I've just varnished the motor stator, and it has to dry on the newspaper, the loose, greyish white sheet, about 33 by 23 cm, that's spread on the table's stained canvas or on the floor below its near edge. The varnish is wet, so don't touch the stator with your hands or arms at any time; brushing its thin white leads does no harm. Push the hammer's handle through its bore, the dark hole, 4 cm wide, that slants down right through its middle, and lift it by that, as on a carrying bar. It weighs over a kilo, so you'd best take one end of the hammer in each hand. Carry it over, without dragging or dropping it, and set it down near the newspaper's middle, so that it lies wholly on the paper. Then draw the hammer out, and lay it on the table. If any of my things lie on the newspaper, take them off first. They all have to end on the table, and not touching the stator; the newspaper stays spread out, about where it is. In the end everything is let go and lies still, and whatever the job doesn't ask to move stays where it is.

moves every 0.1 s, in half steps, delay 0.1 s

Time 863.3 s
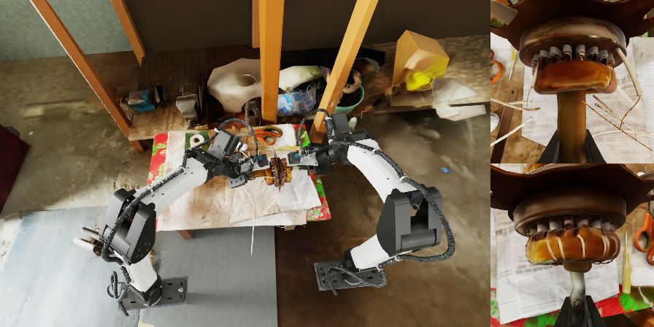C560 R543698359450585517490475596013 L505702354560578518514512402020

R504510495501494502490 L500520492495490509490
R502510494501494504490 L498520491495490509490
R501510496501494504490 L498520491495490511490
R502510494501494502490 L498520491495490511490
R502510494501494502490 L498520491495490511490
R502510494501494502490 L498520491495490511490
R501510496501494502490 L498520491495490511490
R501522496502494501490 L498534491496490507490
R499532496502494499490 L498550491494490505490
R499544496502494494490 L498564491496490501490
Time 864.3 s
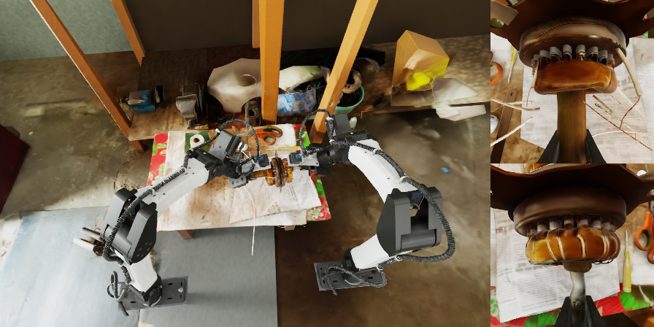C560 R543698359450585517490475596013 L506703354560578518514512402020

R499550496502494492490 L498574491496490499490
R499550498503494490490 L496576493496490499490
R496548499503494490490 L496574493496490499490
R494540500502494492490 L494562492496490501490
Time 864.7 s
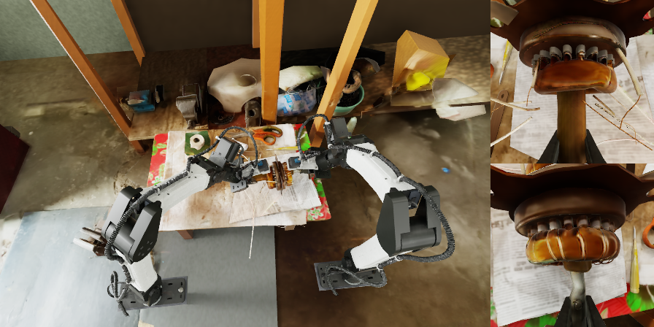C560 R544703358453586517489475596013 L507709353563575519514513402020

R488532498503494489490 L490558491494490498490
R484526497503494489490 L486554490495490496490
R484526497504494487490 L485554489495490494490
R487524496502494488490 L487550488495490496490
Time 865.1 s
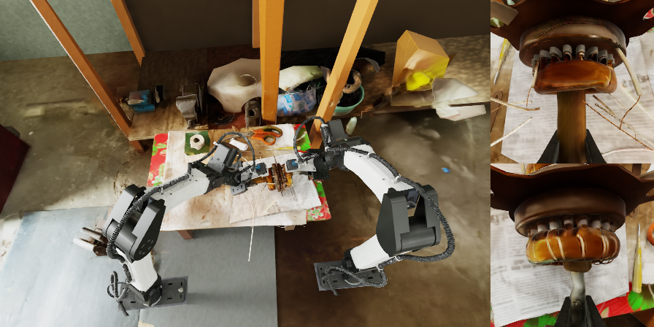C560 R544705358457588518487474596013 L506713354567572520515513402020

R487520496502494486490 L487548488493492496490
R486518492501496484490 L488550484492492493490
R486518492501496482490 L489550482492492491490
R490516491499496483490 L493546483490492493490
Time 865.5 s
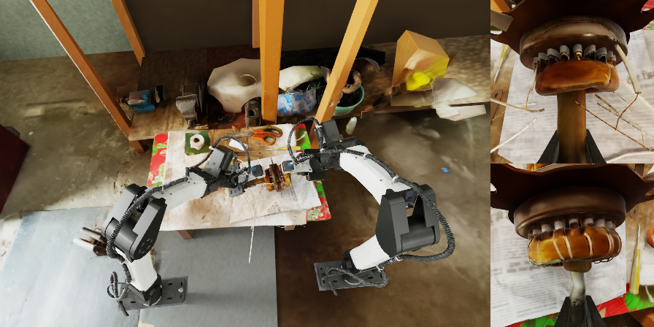C560 R542705359461590520486473595013 L505715354570568522516515402020

R496514493498496487490 L496540484489492497490
R498514493497496491490 L499536483488492498490
R500514494498494491490 L499536483487492500490
R500516494498494491490 L499536483487492500490
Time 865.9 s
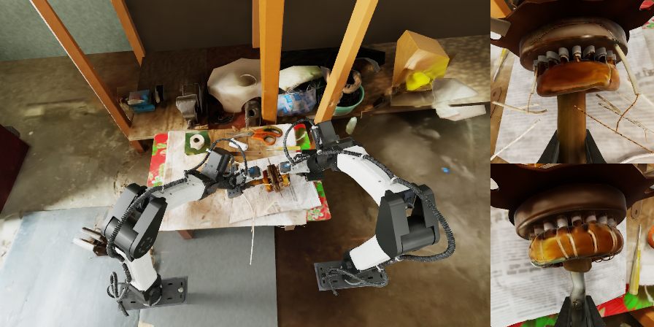C560 R541705358463591521485472595013 L505716354572566522516515402020

R500516492497494491490 L499534483487492500490
R500516494498496493490 L496532484487492500490
R500514494497496495490 L495530488489492503490
R500514494497496497490 L493526488488492505490
